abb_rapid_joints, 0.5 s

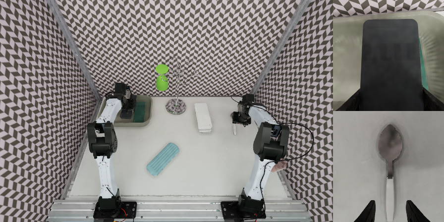R joints -11 123 98 -47 0 0, 480 -396 58, 31 -7 -95, -19 -98 1, 43. L joints 1 127 113 -42 2 4, 569 306 116, 55 -4 -83, -7 -100 0, 72. Camera -117 57 897, 63 0 -77, 0 -100 0
T_ROB_R: MoveAbsJ [-10.6,123.1,98.3,-46.7,0.3,0.1], vmax, fine, tool0;
T_ROB_R: g_MoveTo 43.0;
T_ROB_L: MoveAbsJ [0.6,127.3,113.5,-42.0,2.3,4.3], vmax, fine, tool0;
T_ROB_L: g_MoveTo 71.9;

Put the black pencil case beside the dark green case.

T_ROB_R: g_MoveTo 42.0;
T_ROB_L: MoveAbsJ [2.3,133.5,123.8,-46.3,1.9,2.7], vmax, fine, tool0;
T_ROB_L: g_MoveTo 30.6;
